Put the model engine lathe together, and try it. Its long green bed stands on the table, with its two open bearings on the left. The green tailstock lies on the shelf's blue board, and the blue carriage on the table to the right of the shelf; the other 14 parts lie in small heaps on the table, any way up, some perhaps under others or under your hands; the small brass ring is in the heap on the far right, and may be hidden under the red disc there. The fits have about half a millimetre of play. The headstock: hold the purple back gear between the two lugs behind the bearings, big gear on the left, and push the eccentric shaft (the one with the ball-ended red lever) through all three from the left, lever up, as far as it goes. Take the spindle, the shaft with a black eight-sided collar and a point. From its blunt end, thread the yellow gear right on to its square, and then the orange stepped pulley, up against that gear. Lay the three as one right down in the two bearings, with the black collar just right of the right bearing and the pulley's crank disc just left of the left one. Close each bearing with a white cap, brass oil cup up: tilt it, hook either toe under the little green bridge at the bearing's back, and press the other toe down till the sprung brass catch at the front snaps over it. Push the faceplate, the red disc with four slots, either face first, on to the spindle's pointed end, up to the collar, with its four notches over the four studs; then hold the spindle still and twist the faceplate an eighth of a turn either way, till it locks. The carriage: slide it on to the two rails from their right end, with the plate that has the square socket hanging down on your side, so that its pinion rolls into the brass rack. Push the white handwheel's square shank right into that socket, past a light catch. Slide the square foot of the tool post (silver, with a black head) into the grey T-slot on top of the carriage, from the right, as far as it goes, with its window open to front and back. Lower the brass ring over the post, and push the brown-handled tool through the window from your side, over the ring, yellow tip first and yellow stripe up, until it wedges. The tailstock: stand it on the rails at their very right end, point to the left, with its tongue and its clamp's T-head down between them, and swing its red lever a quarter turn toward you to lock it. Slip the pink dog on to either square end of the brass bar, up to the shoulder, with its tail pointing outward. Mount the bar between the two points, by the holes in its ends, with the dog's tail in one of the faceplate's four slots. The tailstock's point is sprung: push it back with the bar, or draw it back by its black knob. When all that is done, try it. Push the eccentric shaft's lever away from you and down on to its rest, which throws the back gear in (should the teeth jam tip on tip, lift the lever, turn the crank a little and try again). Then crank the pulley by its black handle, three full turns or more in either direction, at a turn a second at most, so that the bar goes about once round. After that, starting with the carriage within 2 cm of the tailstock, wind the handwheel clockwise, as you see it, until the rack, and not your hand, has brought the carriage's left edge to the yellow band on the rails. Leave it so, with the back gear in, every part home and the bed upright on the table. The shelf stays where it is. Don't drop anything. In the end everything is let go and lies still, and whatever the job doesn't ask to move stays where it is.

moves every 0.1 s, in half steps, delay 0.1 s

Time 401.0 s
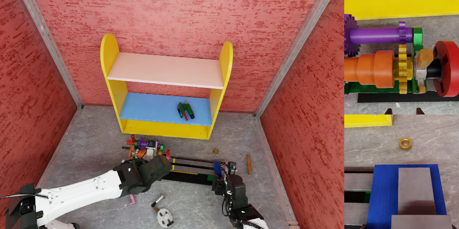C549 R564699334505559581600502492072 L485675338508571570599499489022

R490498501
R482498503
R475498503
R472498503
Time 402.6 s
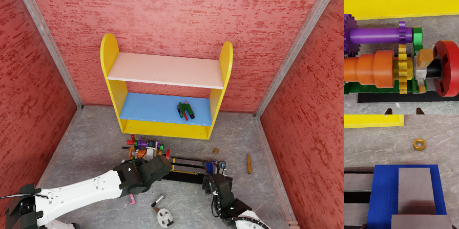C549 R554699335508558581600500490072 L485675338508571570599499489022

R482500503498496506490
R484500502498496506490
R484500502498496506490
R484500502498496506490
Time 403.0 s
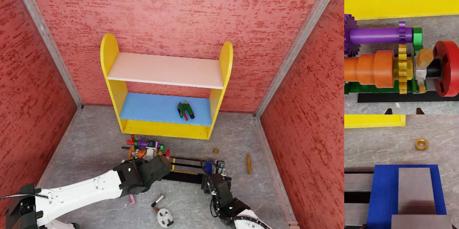C549 R553699335508558581599500490072 L485675338508571570599499489022

R484500502498496506490
R487500501498496506490
R487500501498496506490
R487500501500496504490
R487500501500496504490
R487500501500496504490
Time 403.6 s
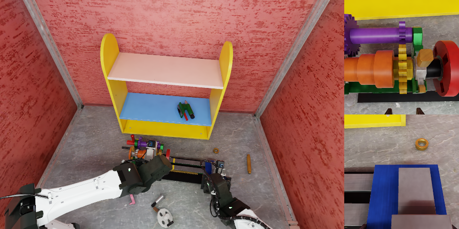C549 R553699335508559581599500490072 L485675338508571570599499489022

R489500502500496504490
R490500501500496504490
R490500501500496504490
R490500501500496504490
R490500501500496504490
R490500501500496504490
R490500501500496504490
R490500501500496504490
R490500501500496504490
R490500501500496504490
R499500502502506501514
R509498501501514498508
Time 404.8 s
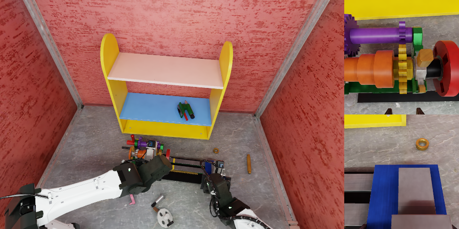C549 R553699335508559581599500490072 L485675338508571570599499489022

R493498503503516499507
R496504500500518493500
R489512495498518489500
R489514495497518486500
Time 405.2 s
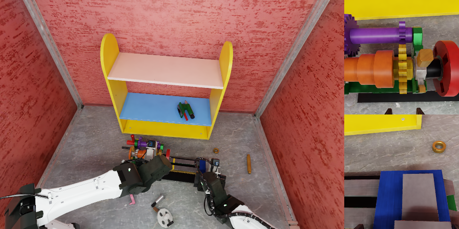C549 R543697337502558582599508492080 L485675338508571570599499489022

R489516495496518483500
R489516495496518481500
R492518495495516478500
R498518492495516478500
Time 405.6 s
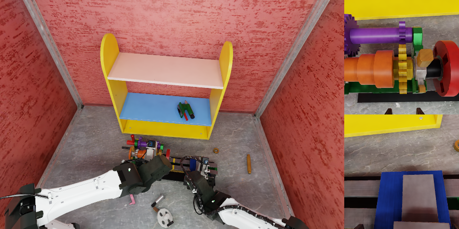C549 R531697339500558582599510493080 L485675338508571570599499489022

R515520491495516475500
R526520488495516475500
R533520490496516473500
R535522489494516472500
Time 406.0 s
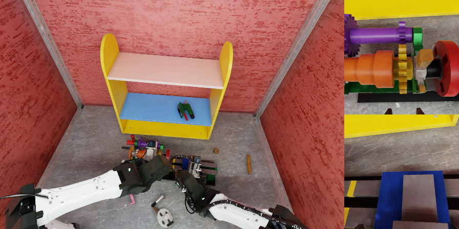C549 R524696339499558582599512493080 L485675338508571570599499489022

R535522489495514471500
R538520489495514471500
R541520488495512471500
R541520488495512471500
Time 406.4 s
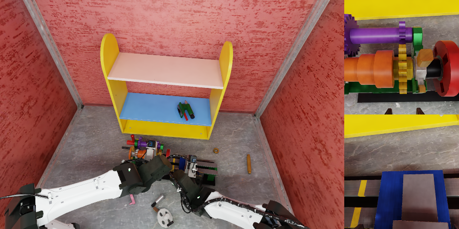C549 R521697339499558581599512493080 L485675338508571570599499489022

R540520490497510472500
R541520491497510472500
R547520490497512472500
R549518491497512472500
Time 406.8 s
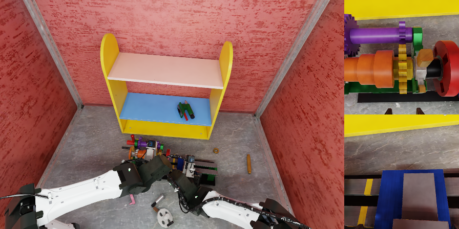C549 R519697340499558581599511493080 L485675338508571570599499489022

R551518490497512472500
R554520490497512472500
R554520490497512472500
R554518490497512472500
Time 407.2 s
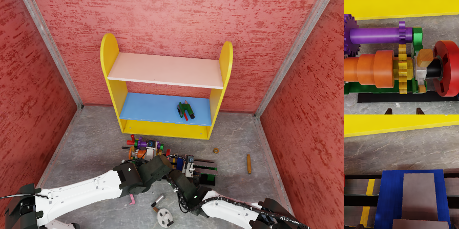C549 R519697339499558581599511493080 L485675338508571570599499489022

R550518489497512475500
R543516492497510479500
R536514492497508482500
R531514492496506483500
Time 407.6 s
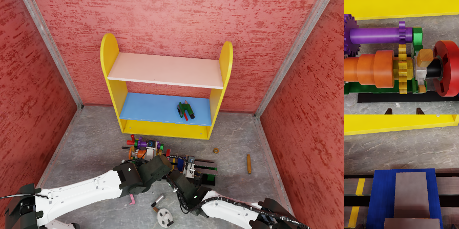C549 R522697339505558581599505490080 L485675338508571570599499489022

R523514493496504488500
R516512494497502491500
R508510495
R505508496
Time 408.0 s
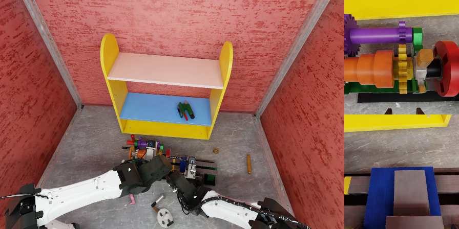C549 R525698338510558581599499488080 L485675338508571570599499489022

R499504497
hold
R496500500
R496500500
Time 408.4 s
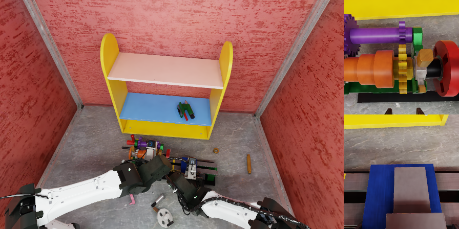C549 R526699338511559580599498488080 L485675338508571570599499489022

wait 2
R499500502
R503500502500500500500
R502500501500500500509
R502500501500500500509
R498498503502500501505
R496492507
R493492507
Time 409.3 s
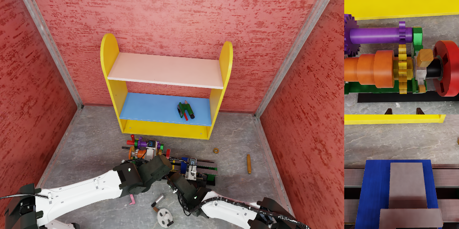C549 R526700337512560579599496489088 L485675338508571570599499489022

R493490507
R493490507
R493490507
R494492506
R496492507
R497494505
R498496503
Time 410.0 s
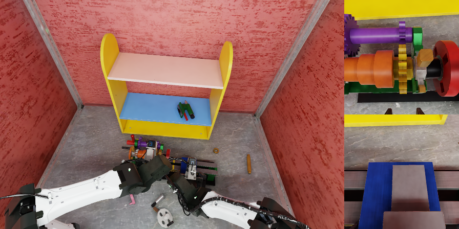C549 R526699338511559580599497488088 L485675338508571570599499489022

R497496501
hold
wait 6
R515500484496506495500 L493512486490510508500
R532502466490512489500 L485524471482520517500
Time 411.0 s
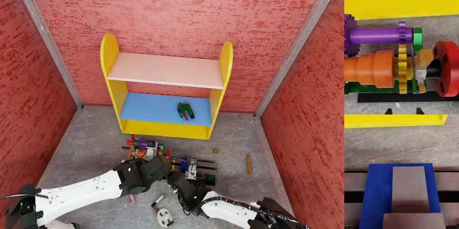C549 R526699338511559580599498488088 L485676338509571570599500488022

R525498457489504484500 L456512479479518518500
R517492451489494481500 L430496491479512515500
R509490453489488481500 L413480502481506511500
R508482462487484480500 L408472510484502506500
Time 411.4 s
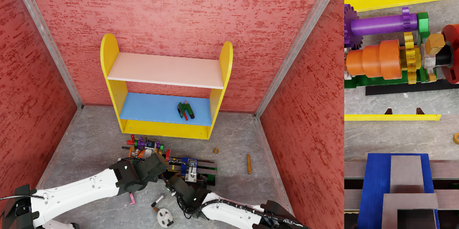C549 R527698333513561578599492490088 L478676338507577563599504484022

R507476471487478480500 L413476510486502507500
R502468478487474480500 L413476513487500506500
R500478481488478485500 L439482506490502505500
R498468484487476487500 L441480507492504502500
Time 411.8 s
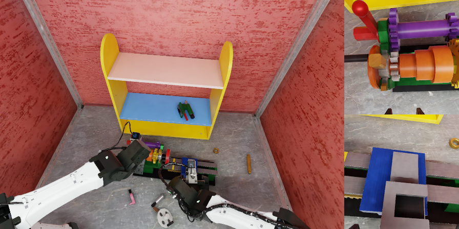C549 R528693330512562577599484498088 L463673342502581559599506488022

R500456488487474487500 L438476512493504500500
R501442491488472490500 L429472518494502498500
R495446492489470491500 L422470521498494496500
R490464489486470489500 L428468520500490496500
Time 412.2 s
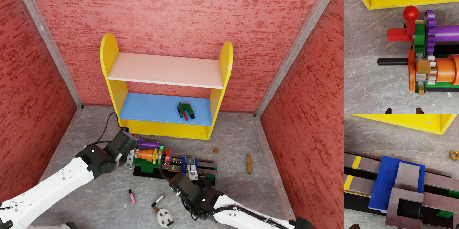C549 R527684330506563577598481508088 L452671345499583556599507492022

R484478488485470486500 L427466522503484495500
R486488489486476489500 L448470514503490495500
R475498487483472486500 L477474507503498495500
R463508483479466482500 L498476499503504495500
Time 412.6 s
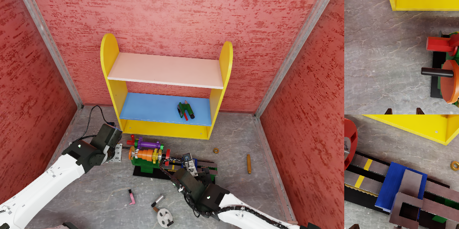C549 R525680330501566575595475520088 L442670348494583556600506501022

R453518477475460477500 L503478499503504495500
R448528469472456473500 L503478499505504496500
R453534458471452472460 L503478499505504496500
R455532452471448472460 L503480499505502496500
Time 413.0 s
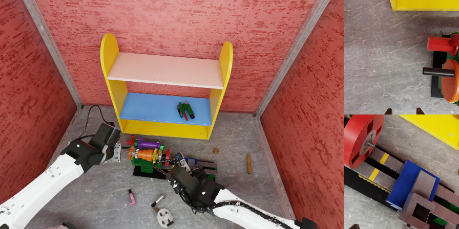C549 R519681328497573569586467538070 L442669348496582556600505499022

R458528447471448474468 L503486499
R457524444470446476489 L502496501
R456520439471444479495
R457516437471444482500
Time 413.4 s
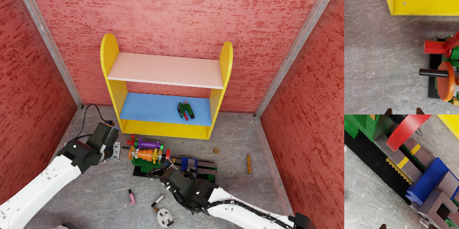C549 R513683323491580560570463560039 L442667348497582558600504499022

R457512434473442483500
R456510431472442484500
R459510431472440484500
R463510429472440484500
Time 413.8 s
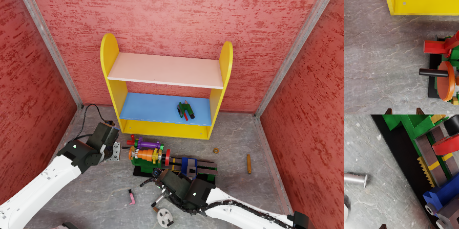C549 R506683316483585549550465579039 L442667348497582558600504499022

R473512428473442483500
R478514427471442482500
R487520428471442479500
R492522428472442477500
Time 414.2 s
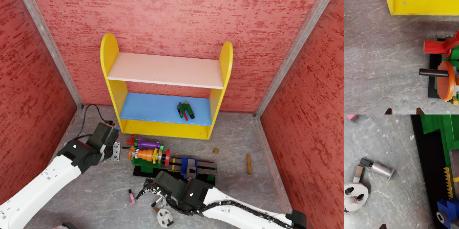C549 R503682309479590538529468590039 L442667348497582558600504499022

R499526431470442476500
R505528432468442475500
R511528438467444477500
R515526443467448477500
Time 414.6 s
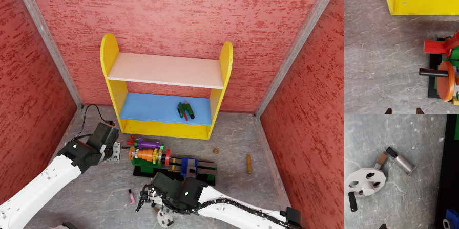C549 R502685302482596523499476597039 L443667348497582558600504499022

R517520451471460482500
R515518455472464484500
R516516456472466484500
R517516459470466483500
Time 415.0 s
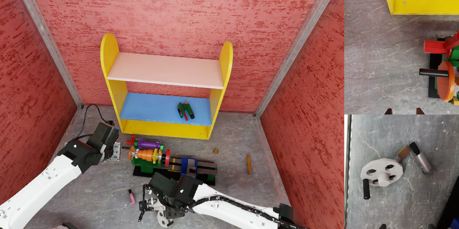C549 R503687299486598513480484597039 L443667348497582558600504499022

R515514462475474487500
R511512469474478488500
R506512473476480489500
R503510476477486492500
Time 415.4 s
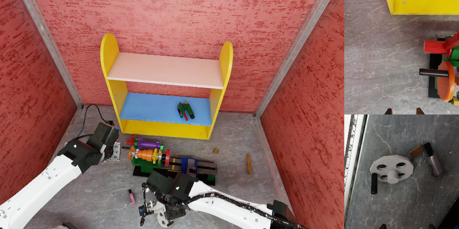C549 R502688298490599507469490595039 L443667348497582558600504499022

R509510475480490494500
R510506473482494495500
R512504474483496496500
R512504474483496496500
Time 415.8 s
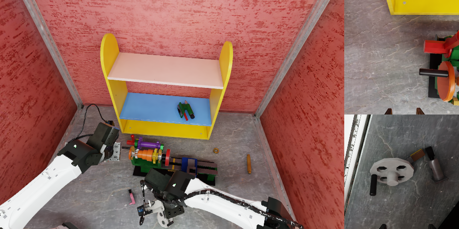C549 R502689298490599505466492594039 L443667348497582558600504499022

R512506474484498495500
R510504478486498496500
R506504483491498496500
R504502491494500498500
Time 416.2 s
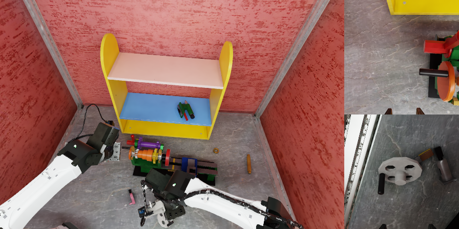C549 R503689295492600499465498594039 L443667348497582558600504499022

R500502496
hold
hold
hold
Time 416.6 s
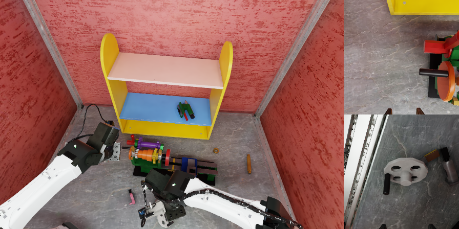C549 R503689294492600497465500594039 L443667348497582558600504499022

R479504510506500509500
R458508521510500518500
R458534518508500517500
R465564513506498513500
R484588502500500504500
R492590497
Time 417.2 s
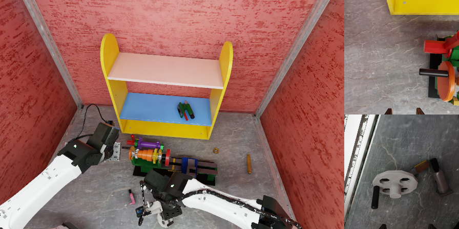C549 R499696296487599499465496593039 L443667348497582558600504499022

R491564499501500503500
R496548495500498500500
R503540492498498499500
R512542489496500495500
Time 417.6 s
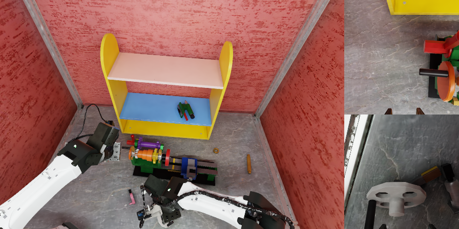C549 R499704296488599498465497593039 L443667348497582558600504499022

R519542486495500492500
R515534488497500493500
R509530489
R505530492
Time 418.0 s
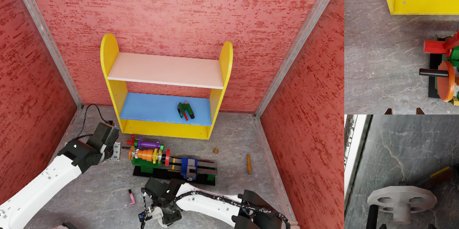C549 R501708295491600496465500594039 L443667348497582558600504499022

R505532492
R505530492
R505526492
R503524492
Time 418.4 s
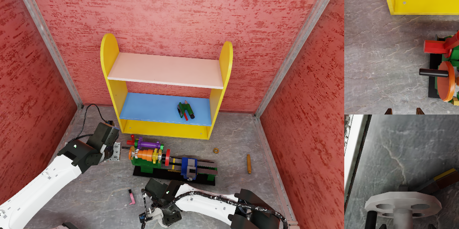C549 R501711295492600496465500594039 L443667348497582558600504499022

R503520492
R505518492
R506514490
R506514490
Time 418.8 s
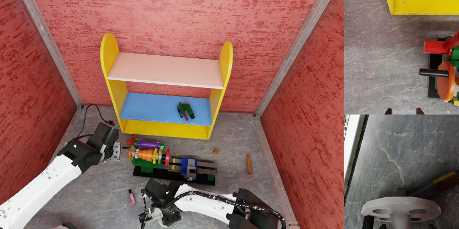C549 R501711295491600497465500594039 L443667348497582558600504499022

R508514491
R506514490
R505510492
R502506497
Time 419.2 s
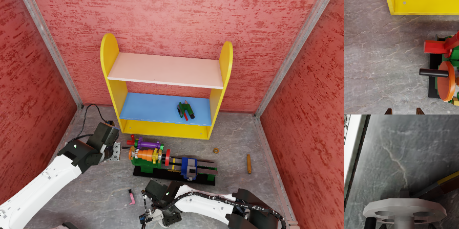C549 R501713294492600496464501593039 L442667348497582558600504499022

hold
hold
R502500501500500500462
R502500501500500500462
